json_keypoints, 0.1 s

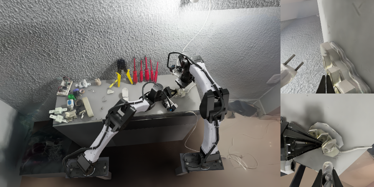R 431 -248 117, 7 -2 -100, 61 -79 6, 14. L 433 -218 43, 36 -88 -30, 5 34 -94, 0. Camera -113 31 996, 50 -2 -87, -5 -100 -1
{"right": {"points": [422.2, -245.7, 236.7, 420.5, -234.5, 116.1, 441.2, -261.1, 118.0]}, "left": {"points": [389.0, -112.4, 79.4, 433.2, -214.9, 34.0, 432.1, -221.7, 52.8]}}

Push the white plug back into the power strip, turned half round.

{"right": {"points": [412.7, -241.0, 233.9, 423.5, -239.5, 114.0, 431.3, -257.8, 116.1]}, "left": {"points": [393.2, -96.4, 77.1, 436.8, -197.7, 28.8, 436.0, -205.0, 47.4]}}
